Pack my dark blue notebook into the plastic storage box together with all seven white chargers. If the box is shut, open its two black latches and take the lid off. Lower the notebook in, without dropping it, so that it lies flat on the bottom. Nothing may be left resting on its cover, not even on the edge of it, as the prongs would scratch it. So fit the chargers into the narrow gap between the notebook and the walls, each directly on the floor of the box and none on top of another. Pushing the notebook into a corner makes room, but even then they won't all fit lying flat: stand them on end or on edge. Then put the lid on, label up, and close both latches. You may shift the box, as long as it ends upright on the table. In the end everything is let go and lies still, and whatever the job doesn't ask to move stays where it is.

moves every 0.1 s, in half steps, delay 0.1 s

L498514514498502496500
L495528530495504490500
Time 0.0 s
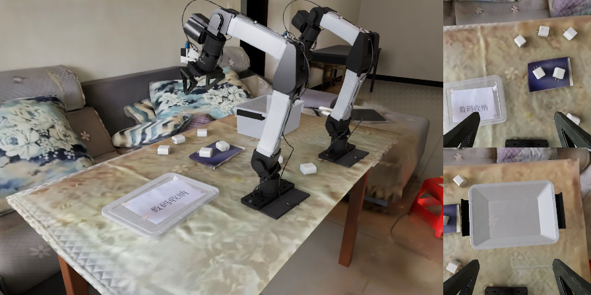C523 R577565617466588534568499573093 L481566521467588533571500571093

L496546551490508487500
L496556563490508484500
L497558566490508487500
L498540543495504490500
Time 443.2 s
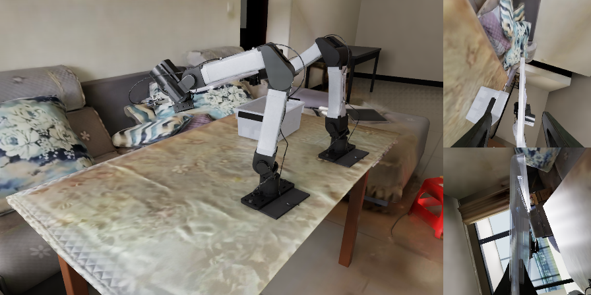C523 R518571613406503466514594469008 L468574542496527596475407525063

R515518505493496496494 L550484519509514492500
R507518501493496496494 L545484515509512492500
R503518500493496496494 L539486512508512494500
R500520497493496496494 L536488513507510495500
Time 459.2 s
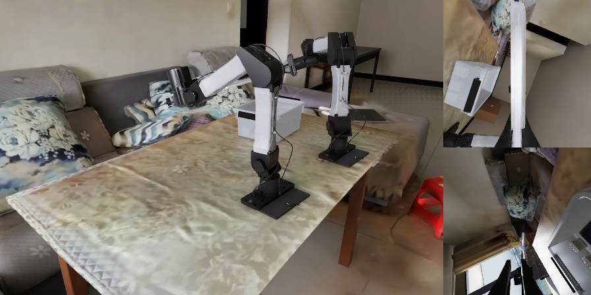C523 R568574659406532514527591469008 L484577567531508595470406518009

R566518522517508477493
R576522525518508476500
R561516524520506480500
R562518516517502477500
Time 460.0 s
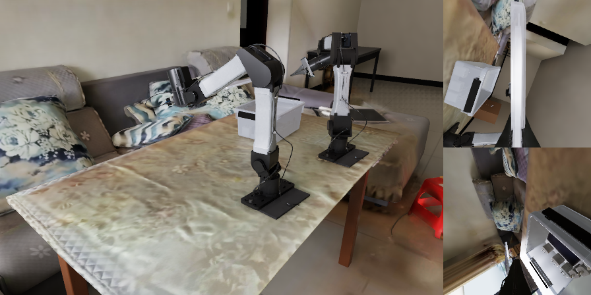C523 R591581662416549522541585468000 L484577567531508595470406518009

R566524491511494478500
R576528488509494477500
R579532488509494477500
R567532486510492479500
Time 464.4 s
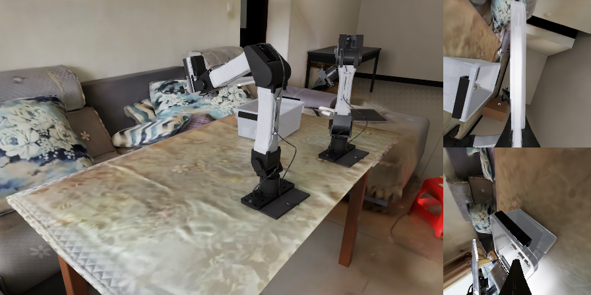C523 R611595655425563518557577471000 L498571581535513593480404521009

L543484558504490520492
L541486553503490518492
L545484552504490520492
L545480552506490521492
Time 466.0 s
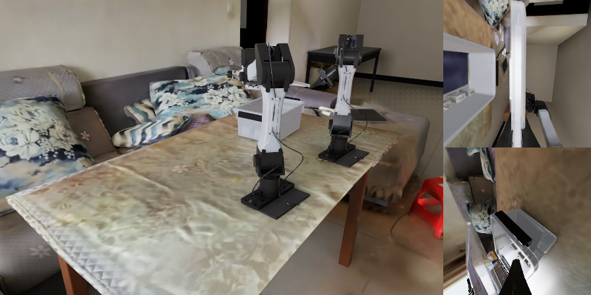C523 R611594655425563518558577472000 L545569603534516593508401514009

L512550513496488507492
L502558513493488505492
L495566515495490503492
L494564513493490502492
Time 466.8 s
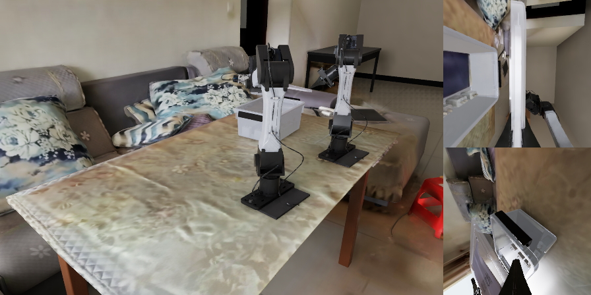C523 R611594655425563518558577472000 L548575604531515594510401512009

L496554507492494501492
L496550507493494502492
L497540510496494502492
L495530512496494502492
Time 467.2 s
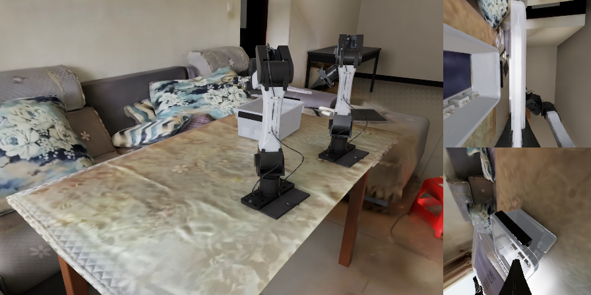C523 R611594655425563518558577472000 L548576604531515594510401512008

L495530512496494502492
L495530512496494502492
L495530512494494500492
L495530512494494500492
L495530512496494502492
L497530510496494502492
L497530510494494500492
L495530509496496502492
L494530510496496502492
L494530510494494500492
L494530510494494500492
L494530510496494502492
L494530510494494500492
L494538513494494500492
L491546516493492502492
L490552518492492501492
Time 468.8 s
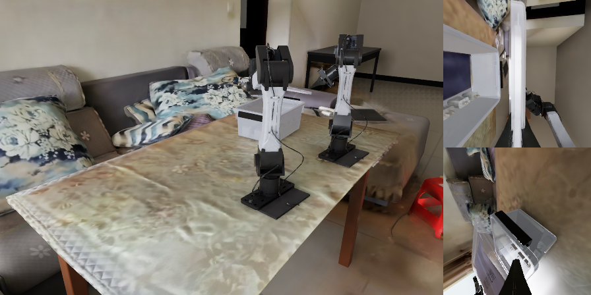C523 R611594655425563518558577472000 L548577605530515594510401512008

L491548513492492501492
L492538512493492502492
L494532510496492502492
L496520505497496500492
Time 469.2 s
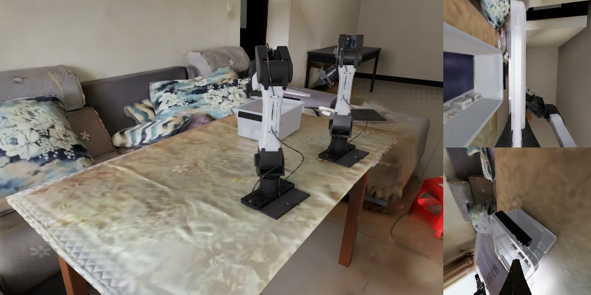C523 R611594655425563518558577472000 L547579605529516594510401514008

L499508502499498502492
L499510502
L499510502
L499508502
L496508502
L496508502
L497508503
L497508503
L496508502
L496508502
L499508502
L497508503
L497508503
L496508502
L496510502
L497512503
L497512503
L497512503
L497510503
L499508502
L497508500
L496508502
L499508502
L497508503
L496508502
L496508502
L499508502
L499508502
L496508502
L499508502
L499508502
L496508502
L497508500
L497514500
L497518500500496500492
L496532499501496498492
L495546496
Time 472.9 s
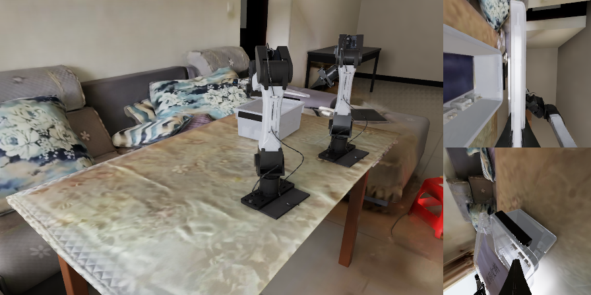C523 R611594655425563518558577472000 L547578605529514595511401511008

L495562496495498496492
L494574498494498495492
L493576499492498494492
L494576498491498492492
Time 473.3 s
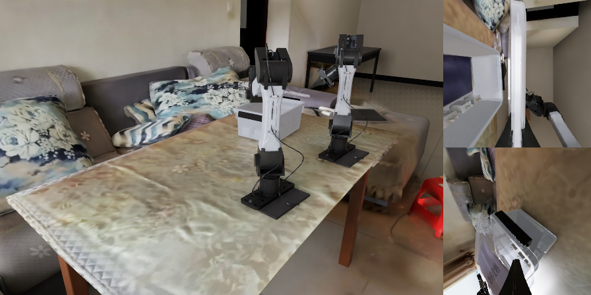C523 R611594655425563518558577472000 L547583604529510595510401508008

L495564496491498492492
L494556498492498494492
L494552498492498494492
L493552499491498495492
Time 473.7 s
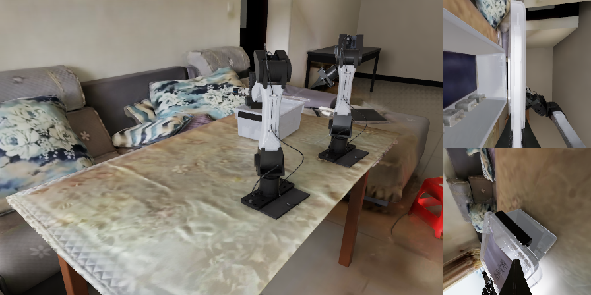C523 R611594655425563518558577472000 L548587604530509595509401507008

L491556498491498495492
L491548498491496495492
L491548498491496495492
L491548498491496495492
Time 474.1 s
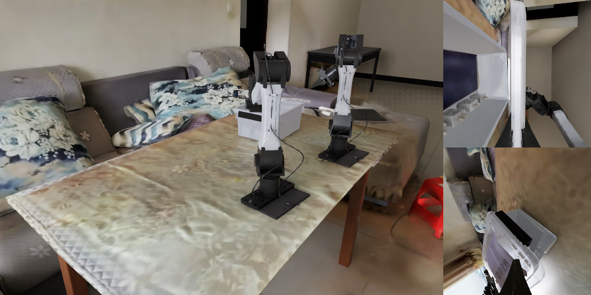C523 R611594655425563518558577472000 L548589604530509595508401507008

L490548499491496495492
L490546499490496497492
L490544499490496497492
L490544499490496497492
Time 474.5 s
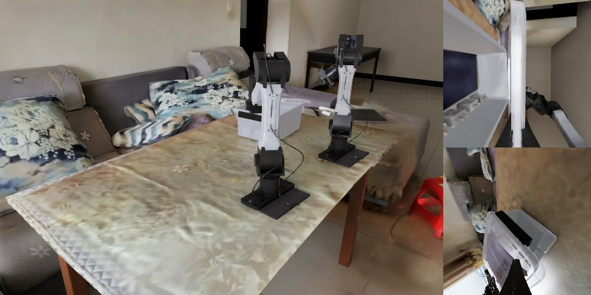C523 R611594655425563518558577472000 L548589603530508595508401506008

L490544499490496497492
L490544499490496497492
L490544499490496497492
L490544499490496497492
L491538498490496497492
L493530499490498497492
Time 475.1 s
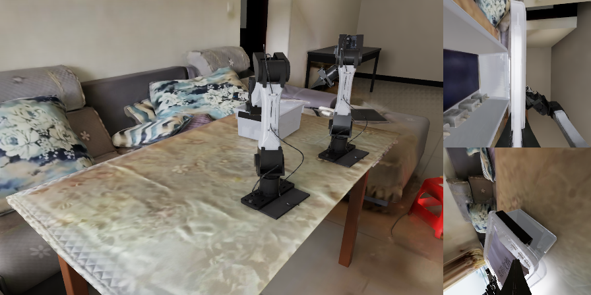C523 R611594655425563518558577472000 L548591603530508595508400506008

L493528499491498498492
L493528499491498498492
L493528499491498498492
L493528499491496498492
L493528499491496498492
L493528499491496498492
L496528499491498498492
L496528499491498498492
L496526499491498498492
L496526499491498498492
L496526499491498498492
L494524495493498499492
L491520492493498499492
L486516485493498499492
L481512479494498498492
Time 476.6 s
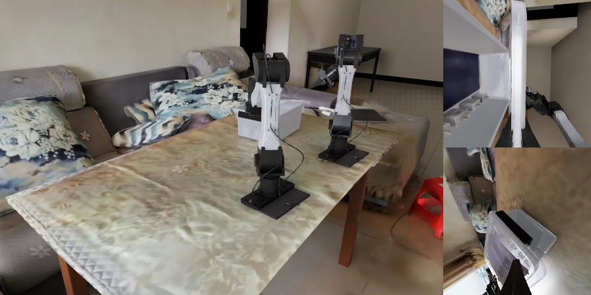C523 R611594655425563518558577472000 L547592603530509595507400507008

L486510480
L484506479
L484504479
L484504479
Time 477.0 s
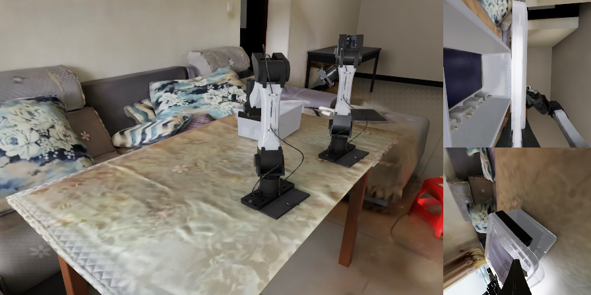C523 R611594655425563518558577472000 L545593601530510595506401509008

L487496481
L489492482
L490492487
L489492488
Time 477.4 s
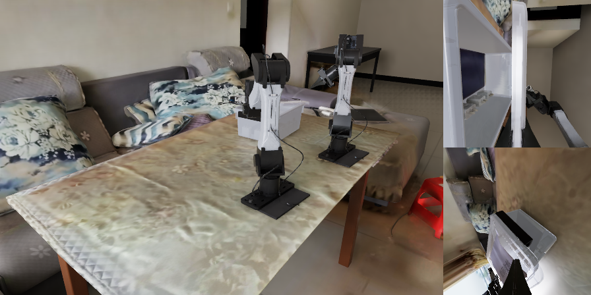C523 R611594655425563518558577472000 L544594599530511595505401509008

L489498491
L489502491497496503492
L489502491
L489500491
L491500492
L491500492
L491500492
L491500492
L491500492
L491502492
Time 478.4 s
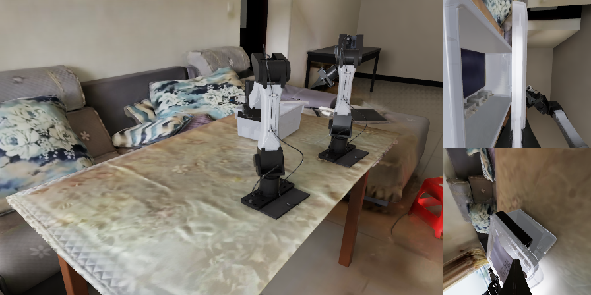C523 R611594655425563518558577472000 L544593599530511595505401510008

L492502494
L494502498
L494504498
L493502499
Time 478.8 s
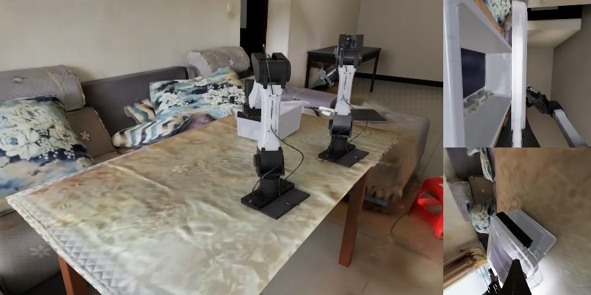C523 R611594655425563518558577472000 L544593598530511595505401510008

L493502499
L493502499
L494502500
L494502500
L494502500
L496502499
L494502500
L494502498500498503514
L494500498500498503507
L492498494500498503515
L498478496506502505508
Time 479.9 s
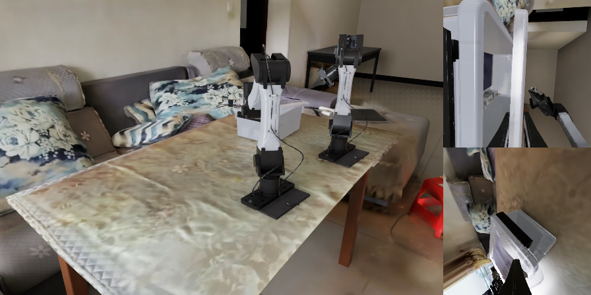C523 R611594655425563518558577472000 L542598597529516594506401515020

L499480492506502505508
L502480488509504505500
L505490491507504504500
L505498494506504505500
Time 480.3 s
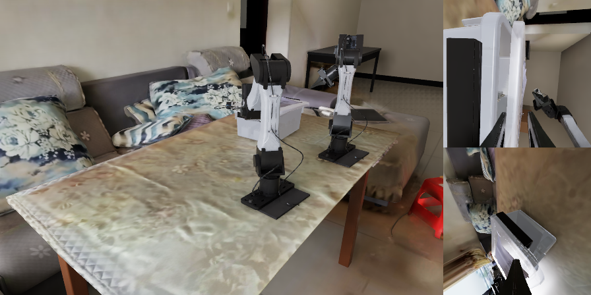C523 R611594655425563518558577472000 L540601595526520594507402519028

L508500499507506504500
L510506501507506504500
L512508502506506502500
L512510505503506503500
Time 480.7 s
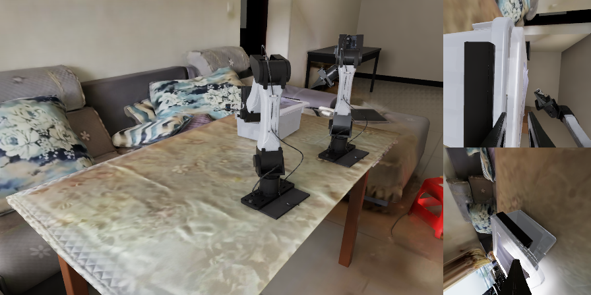C523 R611594655425563518558577472000 L539602593526518595508402517028

L511504499503506503500
L509498492503506503500
L506496484503506503500
L505494478502506501500
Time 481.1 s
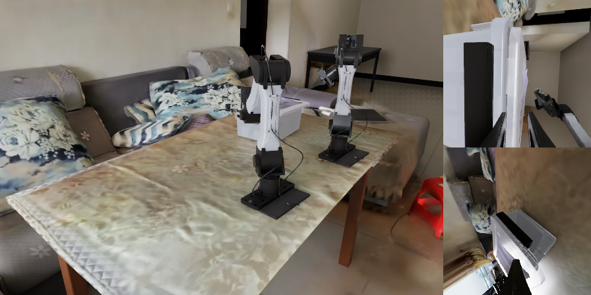C523 R611594655425563518558577472000 L538602592526518595509402516028

L507494482503506500500
L512480489507508501500
L513474490509508502500
L513470488509508502500
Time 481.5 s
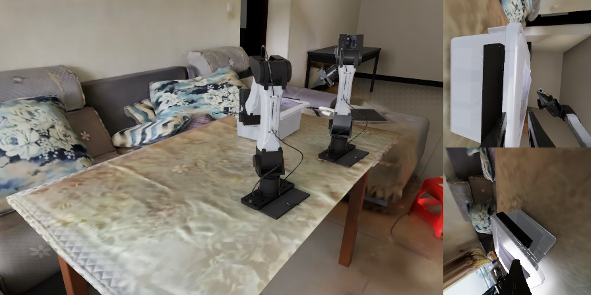C523 R611594655425563518558577472000 L537604589525521595508402519028

L515470492509508502500
L515470495510508501500
L514474496510508501500
L514476499507508501500
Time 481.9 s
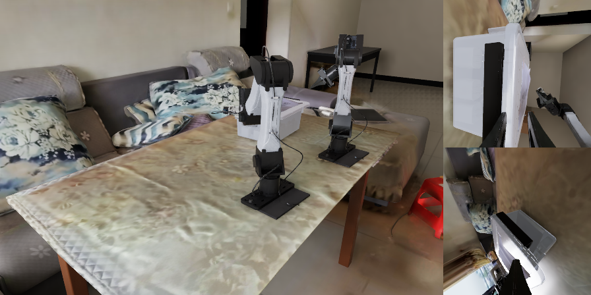C523 R611594655425563518558577472000 L536604587525521595508402519028

L514474502509508502500
L517470504510508501500
L517472504510508501500
L517472504510508501500
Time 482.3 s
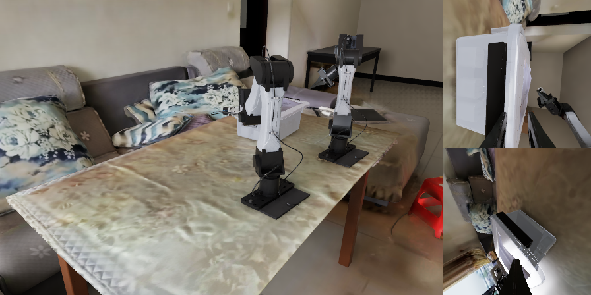C523 R611594655425563518558577472000 L536604586526521594508402520028

L517474504510508501500
L516472506510508501500
L516472506510508501500
L516472506510508501500
L516472506510508501500
L516472506510506501500
L513474506509506502500
L512478505507504501500
L509480505507504501500
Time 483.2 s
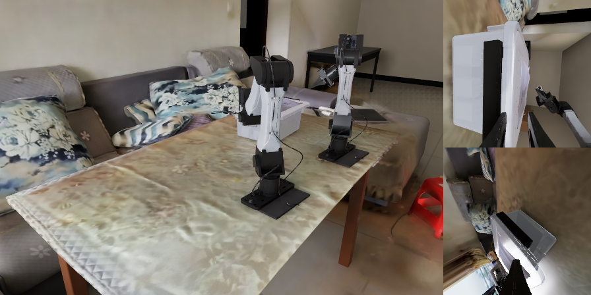C523 R611594655425563518558577472000 L537603586527520594509402518028

L509482505507504501500
L509482505506504502500
L510484506
L509484505
